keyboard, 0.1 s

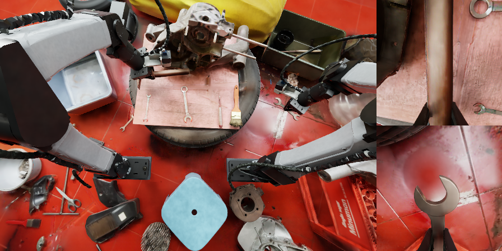R 433 590 201, -4 100 -1, 69 4 73, 13. L -146 500 308, 28 96 9, 12 6 -99, 24. Camera 777, -1 98 20, 100 1 0

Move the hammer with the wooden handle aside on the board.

R> x13 L> w1 x24
